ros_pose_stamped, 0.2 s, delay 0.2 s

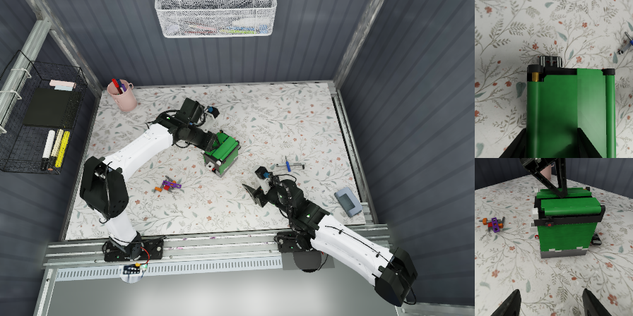R 193 -118 131, 67 65 -35, 70 -72 0, 58. L 345 13 144, 23 -49 -84, -63 -73 26, 44. Camera -146 -48 965, 46 -3 -89, -5 -100 0
right_pose: {position: {x: 0.1931, y: -0.1179, z: 0.1308}, orientation: {x: -0.763, y: -0.308, z: -0.527, w: 0.213}}
right_gripper: {position: 0.0578}
left_pose: {position: {x: 0.3452, y: 0.0128, z: 0.1444}, orientation: {x: 0.911, y: -0.302, z: 0.191, w: 0.204}}
left_gripper: {position: 0.0442}

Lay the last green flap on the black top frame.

right_pose: {position: {x: 0.1932, y: -0.1181, z: 0.1306}, orientation: {x: -0.763, y: -0.308, z: -0.527, w: 0.214}}
right_gripper: {position: 0.0581}
left_pose: {position: {x: 0.3465, y: 0.0107, z: 0.1448}, orientation: {x: 0.912, y: -0.302, z: 0.188, w: 0.204}}
left_gripper: {position: 0.0342}
